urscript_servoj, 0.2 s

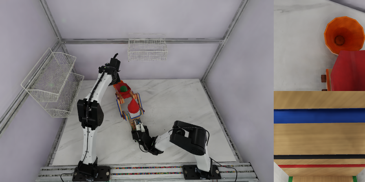R joints 66 117 45 35 38 26, 270 50 13, 81 32 -50, 37 -93 0, 63. L joints -14 128 131 -64 -18 -31, 538 228 196, 51 19 -84, 36 -93 1, 16. Camera -127 62 878, 65 -1 -76, -2 -100 0
servoj([1.1537, 2.0476, 0.7776, 0.6027, 0.6589, 0.4481]) # right
rq_move(84) # right
servoj([-0.2359, 2.2392, 2.2836, -1.1168, -0.3178, -0.5348]) # left
rq_move(212) # left

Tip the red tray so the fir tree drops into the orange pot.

servoj([1.1530, 2.0473, 0.7808, 0.6060, 0.6607, 0.4496]) # right
rq_move(196) # right
servoj([-0.2450, 2.1944, 2.2724, -1.1213, -0.3549, -0.5429]) # left
rq_move(211) # left
